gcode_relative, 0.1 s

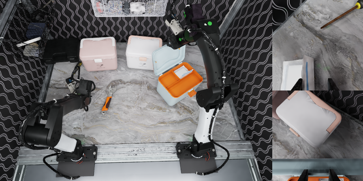R 477 -178 295, 49 32 -81, 54 -84 -1, 31. L 315 360 43, 45 59 -67, 62 -75 -24, 39. Camera -99 17 897, 46 -2 -89, -3 -100 1

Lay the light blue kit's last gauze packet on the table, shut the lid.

T1 G91 G1 X0.0 Y0.0 Z0.0 A0.0 B0.0 C0.0 S27.2
T2 G91 G1 X-3.4 Y-3.2 Z19.3 A-1.0 B-0.5 C0.0 S39.4
